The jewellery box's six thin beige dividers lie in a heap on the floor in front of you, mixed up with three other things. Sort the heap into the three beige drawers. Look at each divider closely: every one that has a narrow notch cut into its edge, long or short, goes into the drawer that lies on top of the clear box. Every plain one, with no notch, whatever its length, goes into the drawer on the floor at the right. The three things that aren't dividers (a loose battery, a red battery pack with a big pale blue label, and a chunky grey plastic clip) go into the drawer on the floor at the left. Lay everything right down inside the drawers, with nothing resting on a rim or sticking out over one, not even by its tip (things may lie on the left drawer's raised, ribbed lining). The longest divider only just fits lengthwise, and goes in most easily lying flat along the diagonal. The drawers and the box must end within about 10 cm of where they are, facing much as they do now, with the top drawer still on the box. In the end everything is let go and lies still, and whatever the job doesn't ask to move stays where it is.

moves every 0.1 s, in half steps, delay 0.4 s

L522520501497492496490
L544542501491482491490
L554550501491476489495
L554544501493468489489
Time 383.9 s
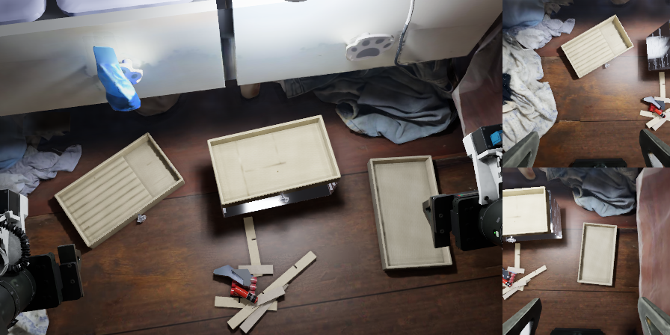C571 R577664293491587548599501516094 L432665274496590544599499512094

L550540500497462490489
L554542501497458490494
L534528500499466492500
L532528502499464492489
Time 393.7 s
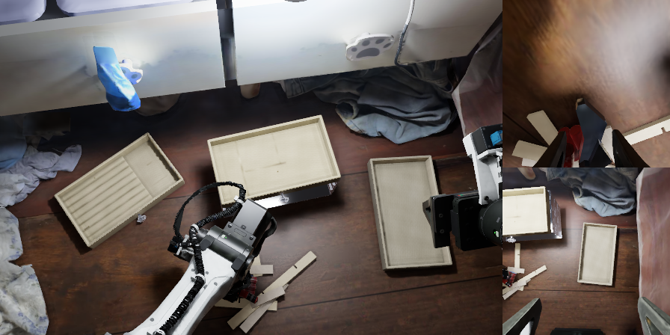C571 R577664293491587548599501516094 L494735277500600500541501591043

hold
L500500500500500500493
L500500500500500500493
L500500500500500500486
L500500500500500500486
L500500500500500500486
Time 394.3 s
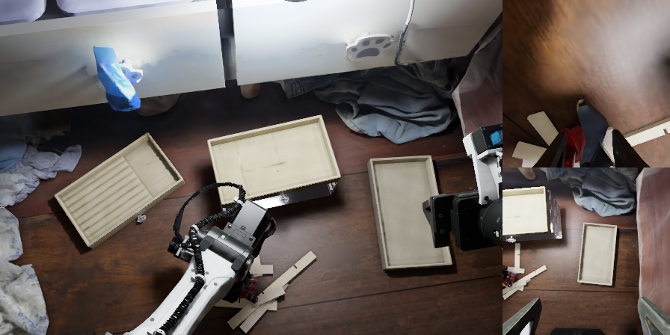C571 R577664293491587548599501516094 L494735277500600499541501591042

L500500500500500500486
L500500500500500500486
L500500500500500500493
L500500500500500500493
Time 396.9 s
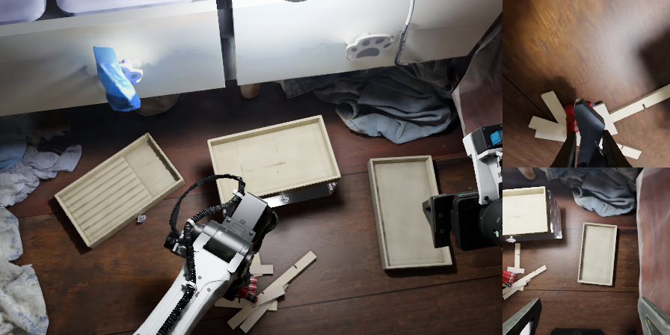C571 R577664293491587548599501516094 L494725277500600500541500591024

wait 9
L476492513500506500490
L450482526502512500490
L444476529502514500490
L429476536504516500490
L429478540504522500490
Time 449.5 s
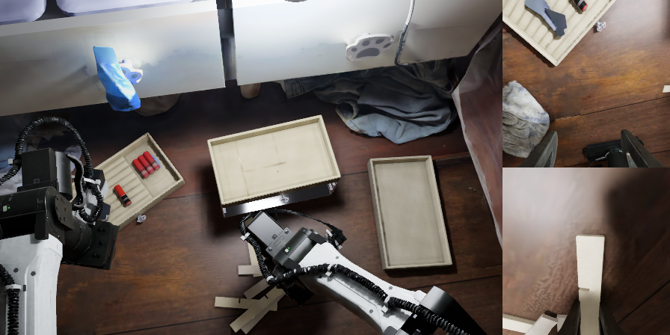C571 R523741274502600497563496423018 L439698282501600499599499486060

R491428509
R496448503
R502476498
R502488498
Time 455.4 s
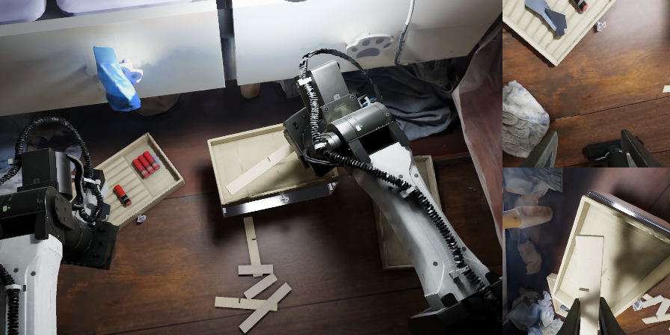C571 R522693328476592532554540426018 L439698282501600499599499486060

R493548527
R495546528
R495544528
R495544526
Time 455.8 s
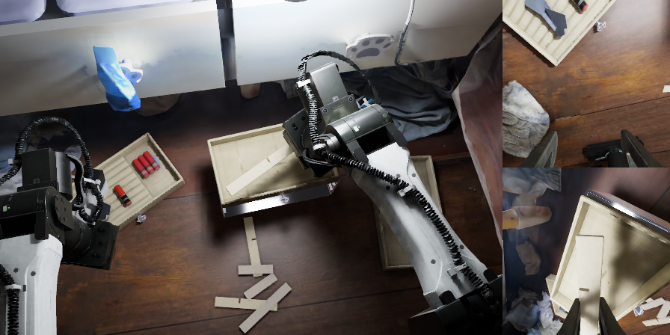C571 R522695328476592532554540426018 L439698282501600499599499486060

R495544526
R495544526
R495544526
R495544526
R495538524
R494524519
R494508515
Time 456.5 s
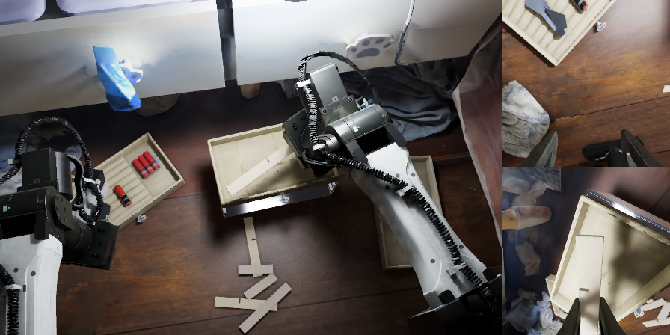C571 R522696328476592532555540426018 L439698282501600499599499486060

R494506513
R494506513
R495506511
R495506511
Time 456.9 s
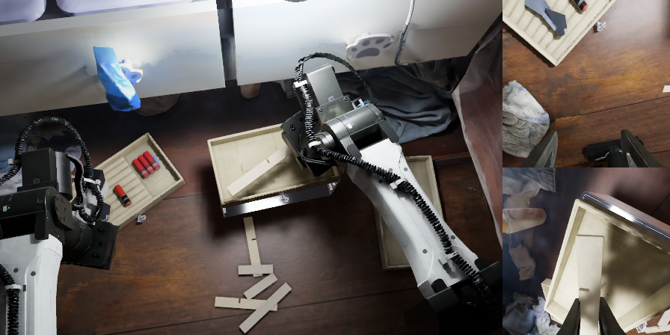C571 R522700329476592531555539426018 L439698282501600499599499486060

R495506511
R495508511
R495506511
R495506511
R495506511
R495506511
R495508511
R497508510
R497508508
R497506506
R500506504
R500506504
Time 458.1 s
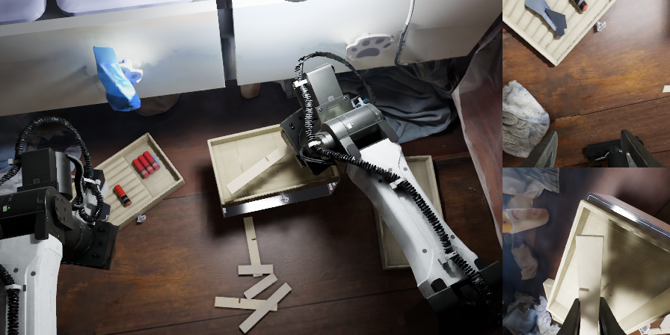C571 R522700330476592532555540427018 L439698282501600499599499486060

R500506504
R500506504
R492506501
R486508496500498500500
R486514498
R490518499498498500500
R492528501496498498500
R492532501494498497500
R492532501494500497500
R492528499494500497500
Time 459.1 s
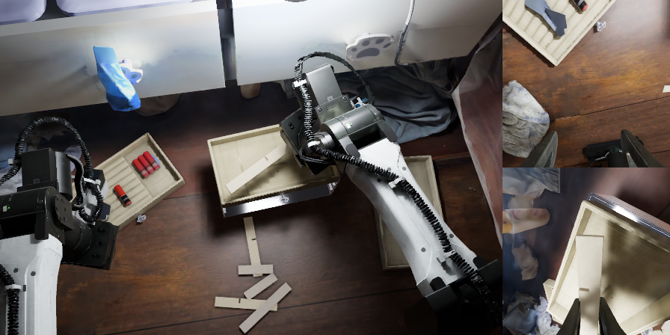C571 R522701331476592532555540427018 L439698282501600499599499486060

R492524499
R492524499496498498500
R492522499494498497500
R492522499
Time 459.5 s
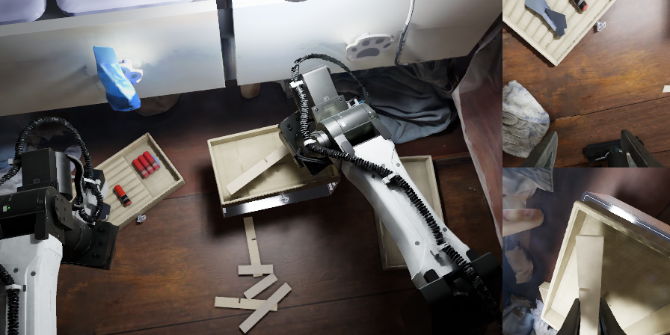C571 R521704331477593530556538426018 L439698282501600499599499486060

R492520499
R492508497498500500514
R492504497500498500514
R494504497500500500509
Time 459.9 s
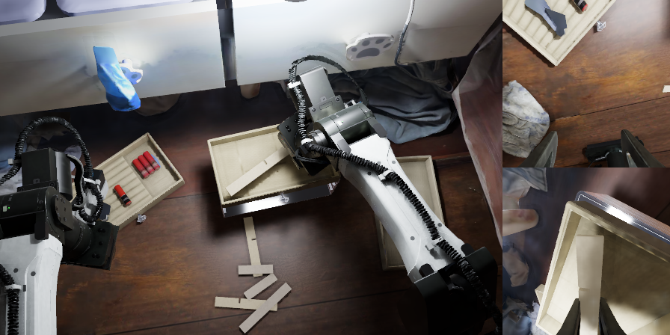C571 R521707331478594528556535425018 L439698282501600499599499486060

R494504497
R494506497
R494506497
R492504497
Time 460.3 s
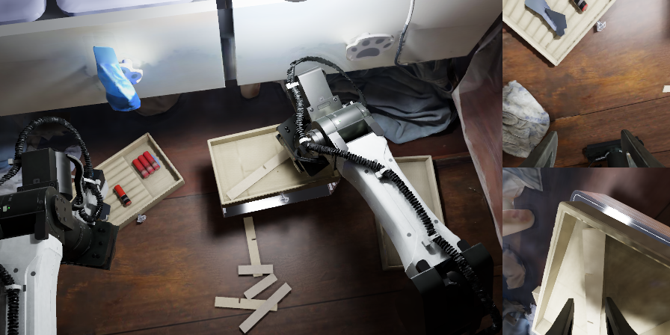C571 R521709331478594527556534425031 L439698282501600499599499486060

R492504497
R494504497
R492504497
R492504497
R492504497
R492504497
R494504497
R494504497
R494504497
R494504497
R494504497
R494504497
R496504498
R500504498
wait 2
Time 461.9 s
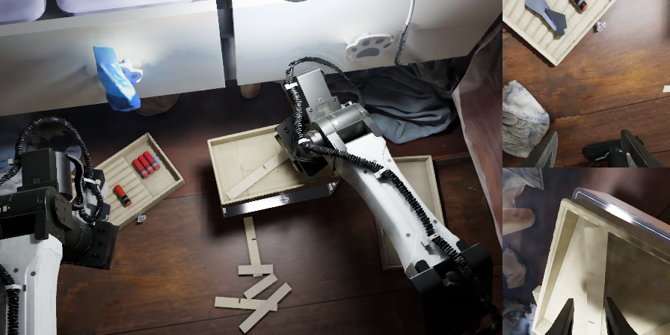C571 R521709331478594527557535425031 L439698282501600499599499486060

hold
hold
R500454500502500500500
R500410500504500500500
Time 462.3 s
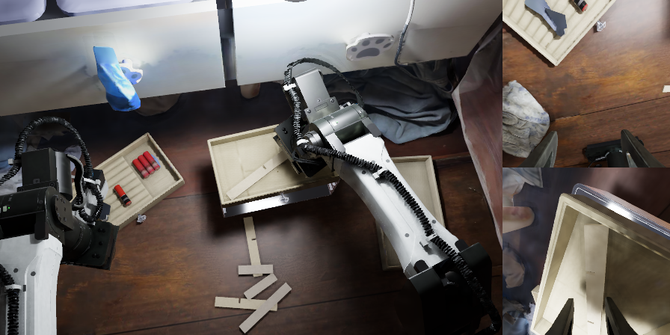C571 R520709331478594527557535426031 L439698282501600499599499486060

R495398475498500498500
R491412440491498493500
R493446408480498485500
R497468393478500483500
R501470395486502484500
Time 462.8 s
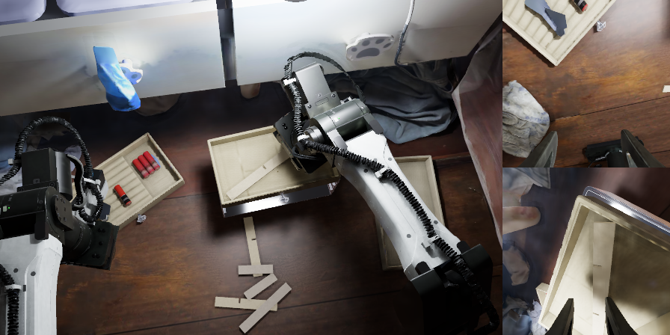C571 R519703332477593529557537426031 L439698282501600499599499486060

R507472394490506487500
R516464415497506490500
R516462421501506492500
R514470421501506492500
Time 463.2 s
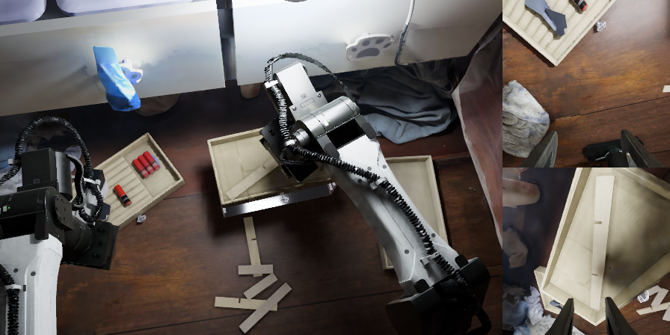C571 R514697322478595521561530426031 L439698282501600499599499486060

R509482410499506490500
R507478430503506492500
R508488438503506492500
R509498441505506493500
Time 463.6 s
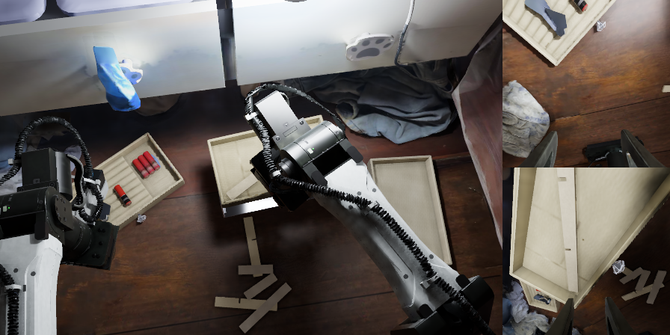C571 R512698309483597515563523425031 L439698282501600499599499486060

R506510432503506492500
R502498450506506497500
R499498456508506499505
R499504456508506499505
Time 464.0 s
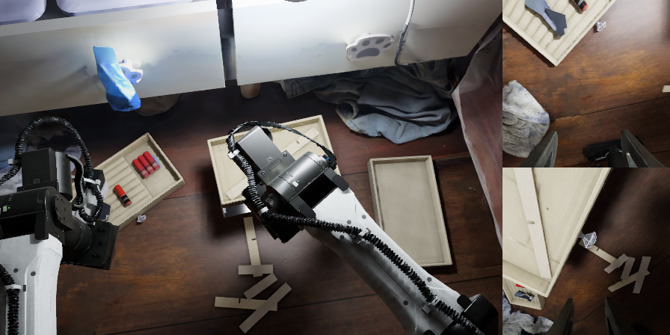C571 R510701297487599510564516425031 L439698282501600499599499486060

R499514443506506497500
R499504458506504497500
R499504460506506499500
R499508458506506499500
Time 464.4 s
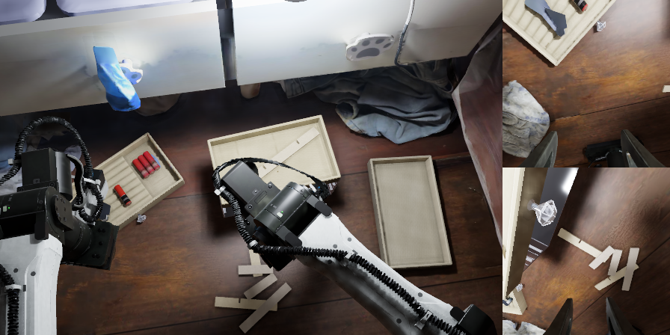C571 R508707286491599506565511425034 L439698282501600499599499486060

R499520443504506497500
R497508457506504499500
R495506461506506499500
R495510459506506499500
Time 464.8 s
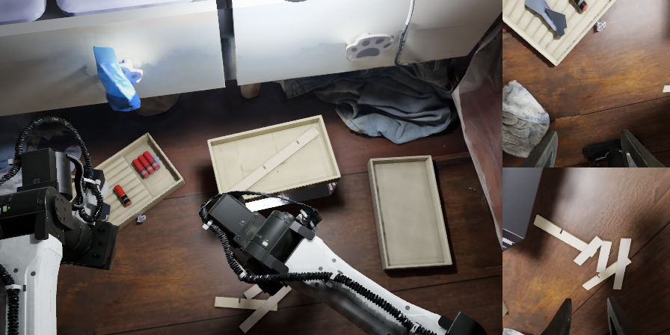C571 R507714277494600503566506425035 L439698282501600499599499486060

R494518449504506497500
R497514457504504499500
R499512472504506499500
R502512480504506499500
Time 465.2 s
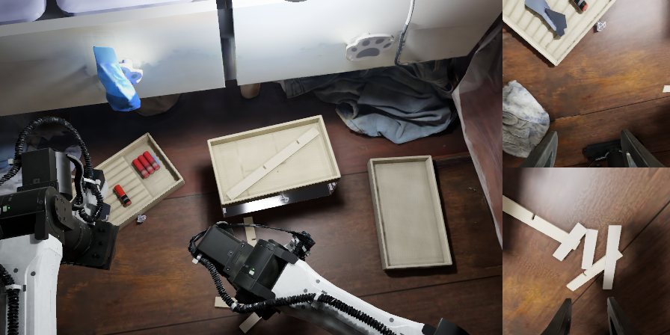C571 R505721267497600501567503426035 L439698282501600499599499486060

R502514480502506498500
R502514482
R504512486500504496500
R505510489501504494500
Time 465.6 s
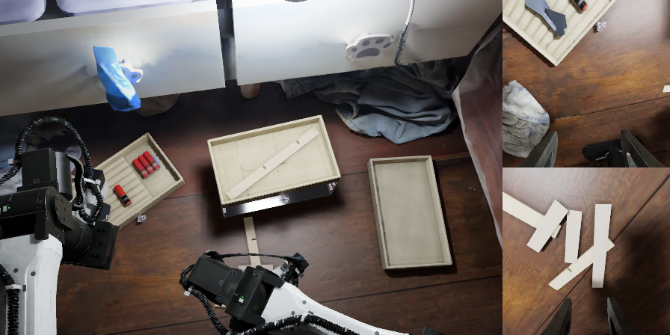C571 R503726259499600500567501426035 L439698282501600499599499486060

R507512489499504494500
R510514487499502494500
R512514487499502494500
R511510489499502494500
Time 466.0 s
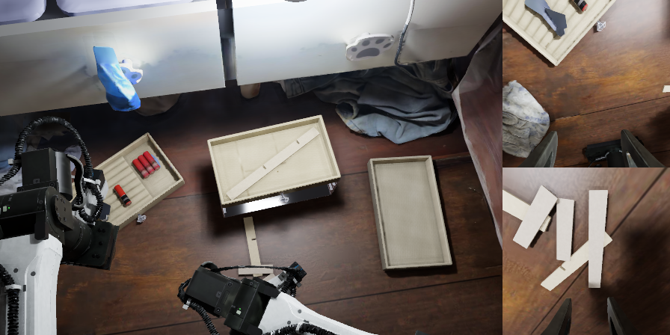C571 R502729256498600500567502426035 L439698282501600499599499486060

R511508493499502494500
R511506495499504494500
R513504496499502494500
R513502496499502494500
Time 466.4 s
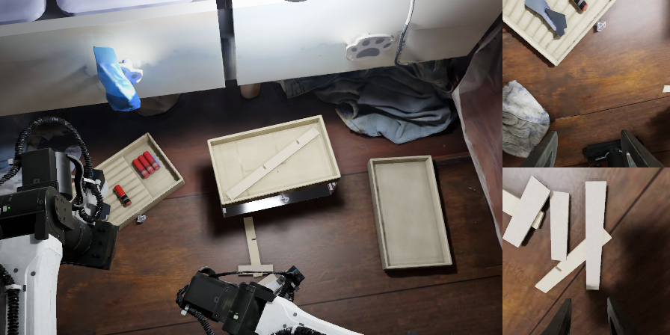C571 R501731255498600500567501426035 L439698282501600499599499486060

R515500496499502494500
R515500496499502494500
R515500496499502494500
R515500496499502494500
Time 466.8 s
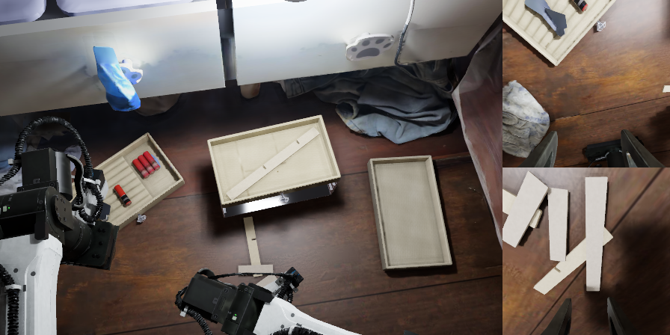C571 R501732255498600500567501425035 L439698282501600499599499486060

R515500496499502494500
R515500496499502494500
R513500496499502494500
R513498496499502494500
R513498496499500494500
R513498496499500494500
R513498496499500494500
R513498496499500494500
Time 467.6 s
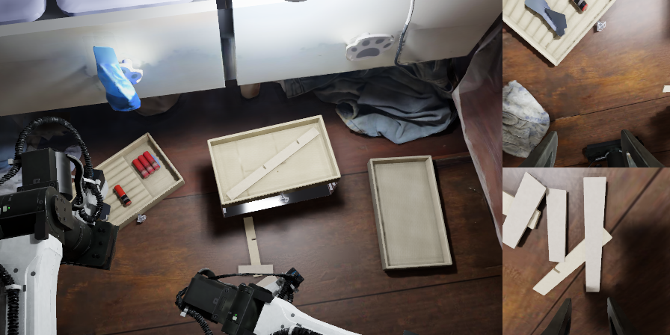C571 R501732255498600500566501425035 L439698282501600499599499486060

R513498496499500494500
R513498496499500494500
R510498497
R508498499
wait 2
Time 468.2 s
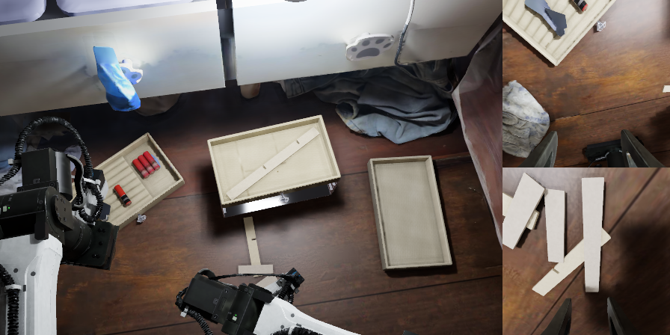C571 R502732255499600500566500425035 L439698282501600499599499486060

hold
hold
R496512501
R492524499
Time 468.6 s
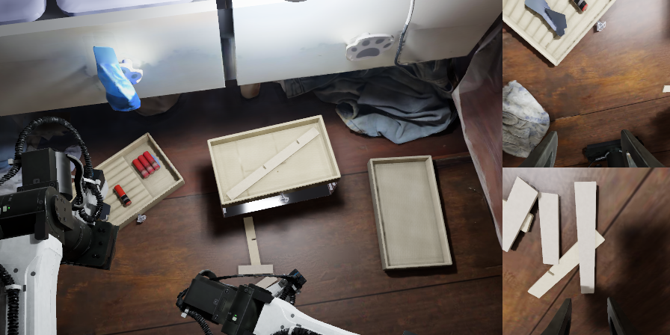C571 R503732254501600499566499425035 L439698282501600499599499486060

R492538499
R492548501
R489546507
R485542508505500507500
R481536510505500509500
R481534510505500509500
R481538510505500509500
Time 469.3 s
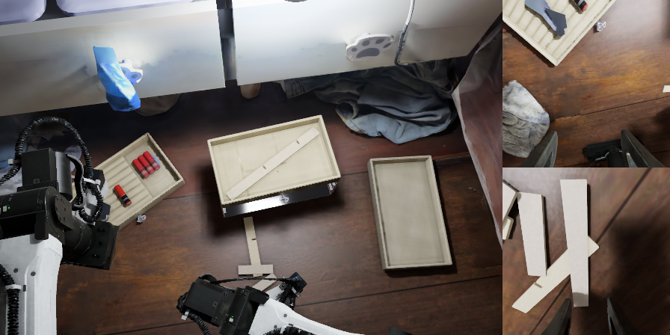C571 R504737253505600498566495425035 L439698282501600499599499486060

R483542510505500507500
R483540510503500506495
R483540510503500508495
R485540508503500506490
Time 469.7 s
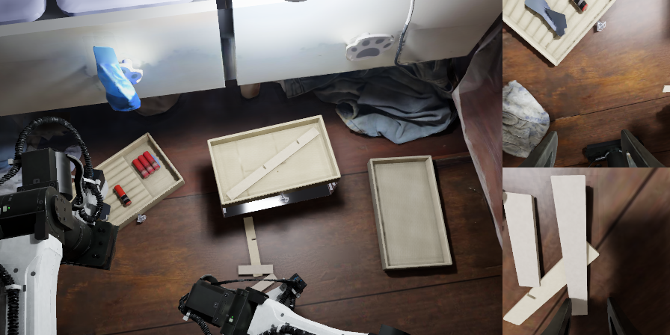C571 R504739253505600498566495425035 L439698282501600499599499486060

R487540506501500506490
R487540504501500506490
R492540501500500504490
R494540497498500504491
R495538495496500503493
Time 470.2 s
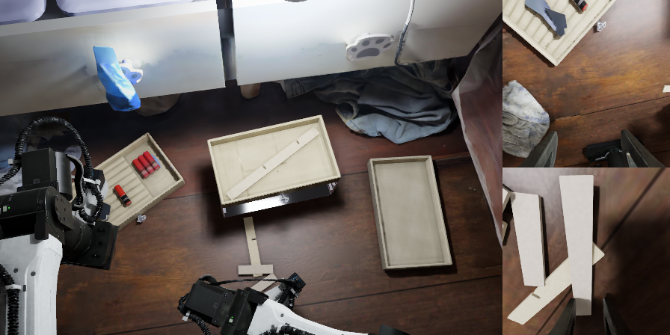C571 R503740254504600500566497425025 L439698282501600499599499486060

R497540496496500501494
R499540494496500501495
R499540494496500501495
R499540494
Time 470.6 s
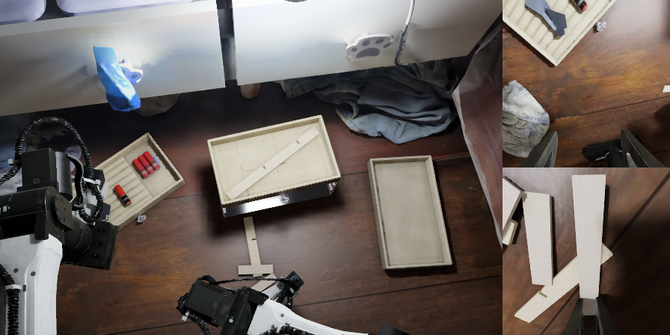C571 R502740254502600502566500425011 L439698282501600499599499486060

R499540494
R499538494
R499538494
R499514494496500501505
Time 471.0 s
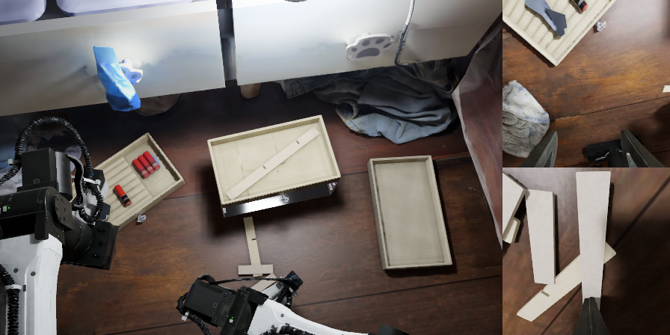C571 R502740255502600502566500425000 L439698282501600499599499486060

R499490494
R499462494
R499436494
R497434496
R490440499497500506500
R492454497499500508500
R492464497499500508500
R490468499499500510500
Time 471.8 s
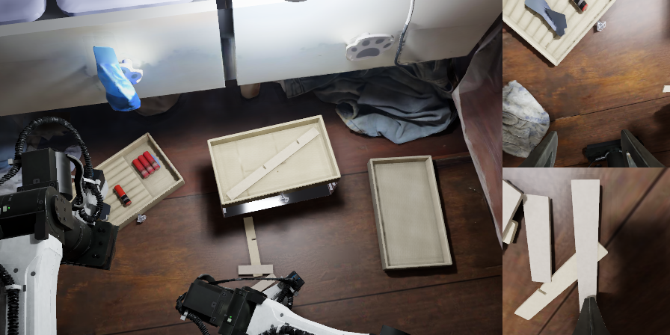C571 R503738254505600501566497425000 L439698282501600499599499486060

R486468500501500512500
R484468500501500512500
R484468502501500512500
R484468502501500512500
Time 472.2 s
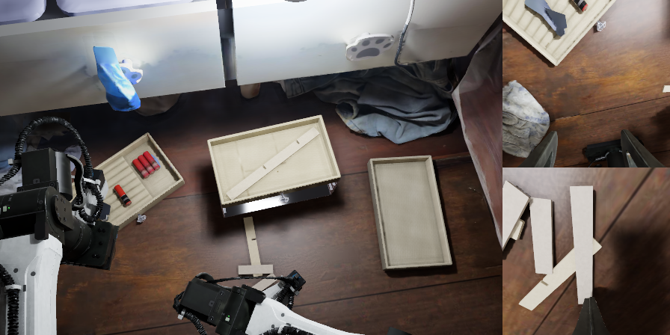C571 R504735254507600500566495425000 L439698282501600499599499486060

R484468502501500512500
R482468502501500512500
R482468502501500512500
R484472502501500512500
R488478503501500510500
R488480503501500508500
R490480503501500508500
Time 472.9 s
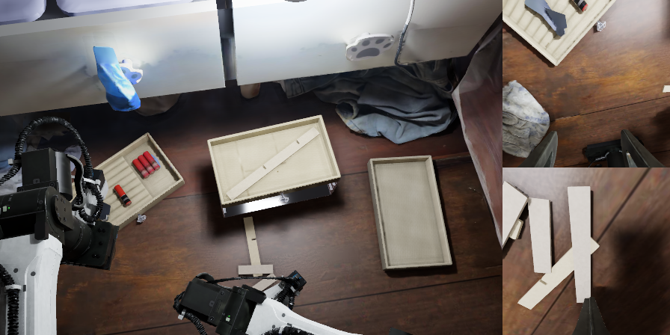C571 R504734254506600499566495425000 L439698282501600499599499486060

R490480503501500508500
R490480503501500508500
R490480503501500508500
R490480503501500508500
R490484503501500508500
R492490501
R496496501
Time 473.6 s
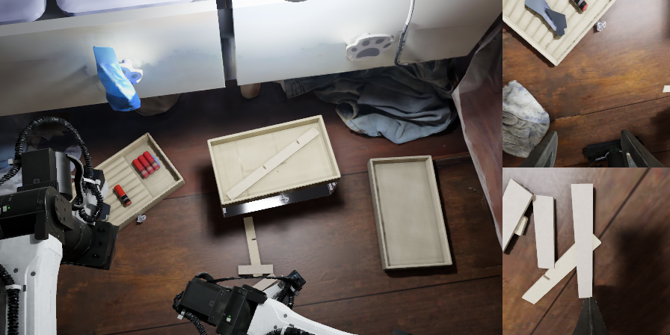C571 R503733254505600499566496425000 L439698282501600499599499486060

R496500501
R496500501
R496500501
hold
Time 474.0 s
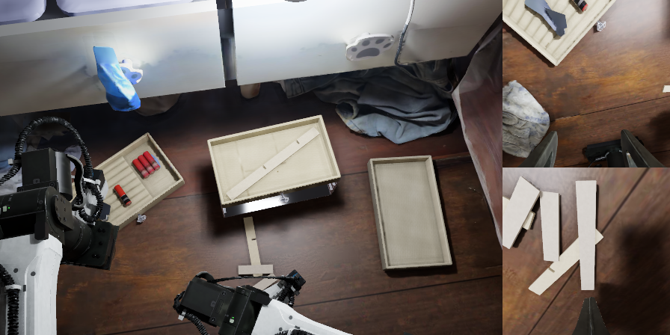C571 R502731254502600500566498425000 L439698282501600499599499486060

R498512502500500500535
R498526502500502500535
R498538502500502500520
R498550502
R502564500
R502574500
R502580500
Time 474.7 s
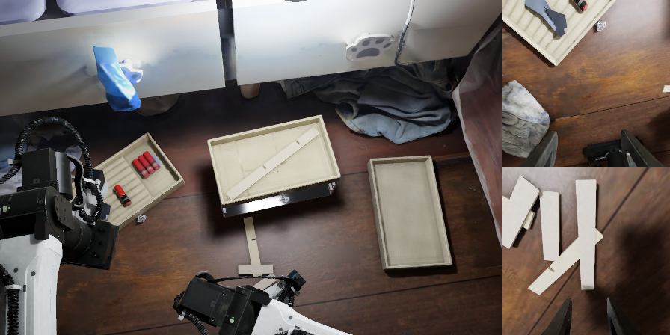C571 R502731254502600500566499425035 L439698282501600499599499486060

R502580500
R502572500
R500566500
R502558500
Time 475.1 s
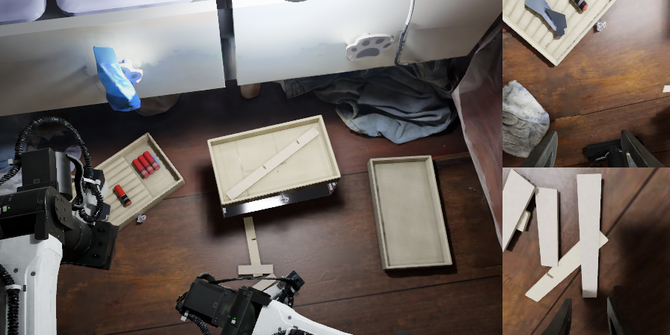C571 R502735254500600500566500425035 L439698282501600499599499486060

R504554499
R506552499498500498495
R506552499499500496495
R508552497499500496490
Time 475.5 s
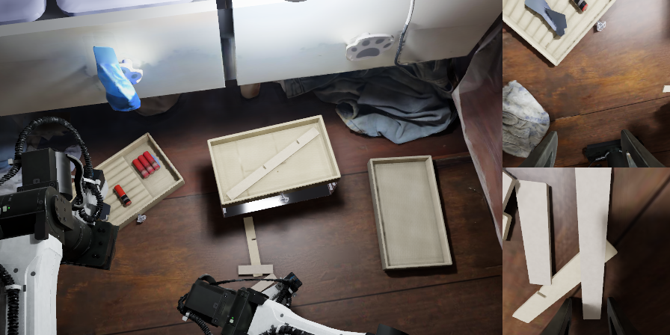C571 R501741254500600500566500425035 L439698282501600499599499486060

R508552497499500496490
R508552499499500496490
R510552499499500496490
R510552499499500494490
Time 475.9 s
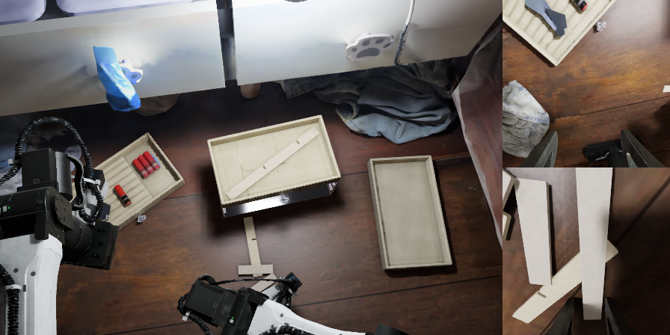C571 R501741254500600500566500425029 L439698282501600499599499486060

R508552501500500496492
R508550499500500496493
R510550499499500494495
R510550499499500494505
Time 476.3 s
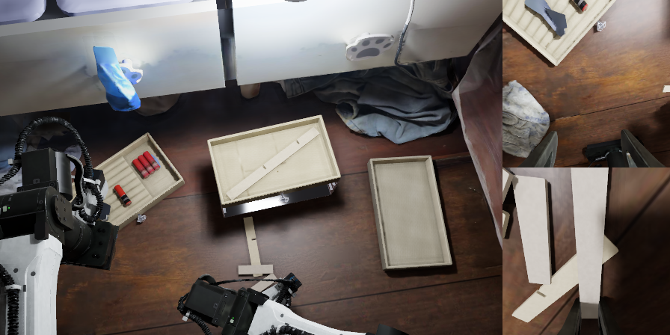C571 R501741254499600500566500425016 L439698282501600499599499486060

R510514499499500494500
R510480499
R508452499
R506426501
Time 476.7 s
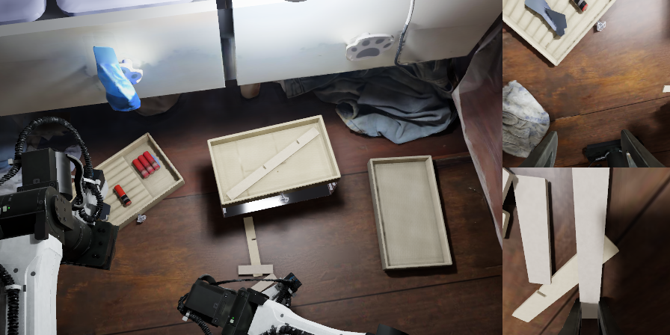C571 R501741254499600500566500425016 L439698282501600499599499486060

R508436501
R514460498
R521492494499500492500
R517504496499500492500
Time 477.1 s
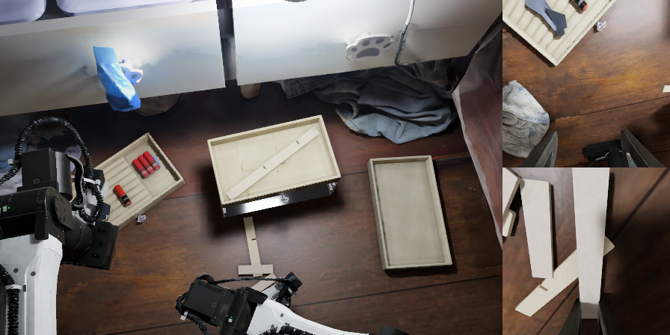C571 R501737254500600499566500425016 L439698282501600499599499486060

R510504499
R508504501
R506504501
R506504501
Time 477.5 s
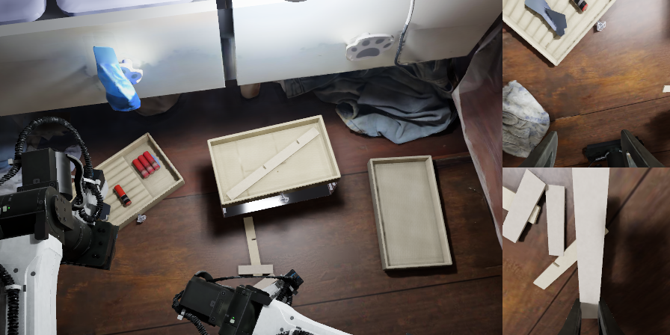C571 R501730254499600500566500425016 L439698282501600499599499486060

R506504503
R506504503
R506504501
R506504501
R506504503
R506504503
R506504501
R504504500
R506504503
R506504503
R506504503
R506504501
R506504501
R506504501
R506504503
R506504503
R504504502
R504504500
R504504500
R531494514500492498500
R555486527500482498500
R561484526500480498500
R577490530500474496500
R581502528501468494500
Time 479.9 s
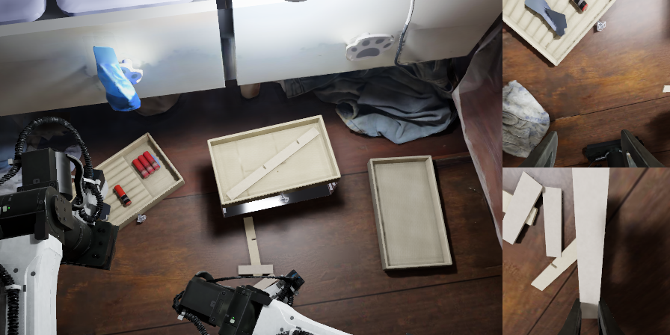C571 R501730254500600499566499425016 L439698282501600499599499486060

R593508532499464492500
R570508525501470494500
R568506524500468496500
R573508525500466496500
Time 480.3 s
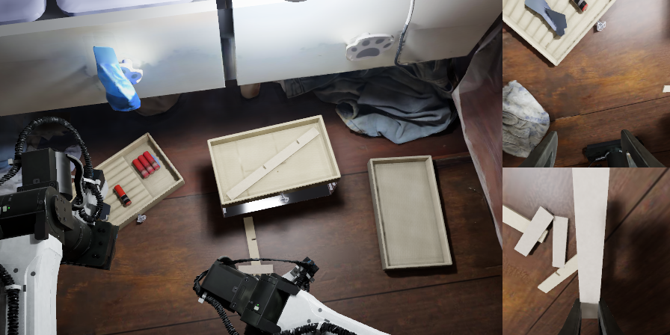C571 R509726258498600500570501429016 L439698282501600499599499486060

R587508533500464496500
R565508526500470496500
R564506522500466496500
R570508525501464494500
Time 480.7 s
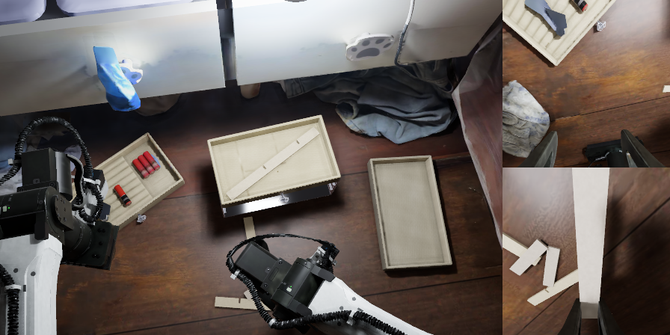C571 R520726263499600500578501437016 L439698282501600499599499486060

R585508531501462494500
R566508522500470496500
R566508520500466496500
R572508523501464494500
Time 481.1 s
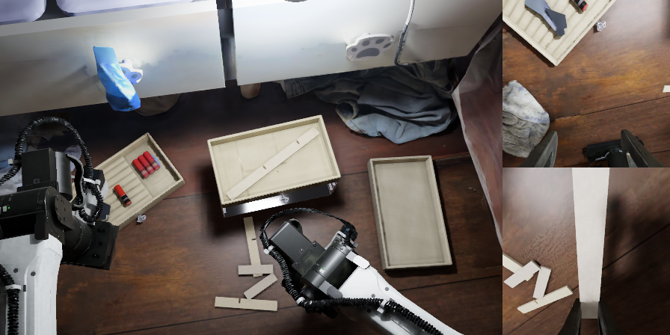C571 R531725268499600501584502446016 L439698282501600499599499486060

R585508531499462494500
R564508522499468496500
R562508520499464496500
R568508522500462496500
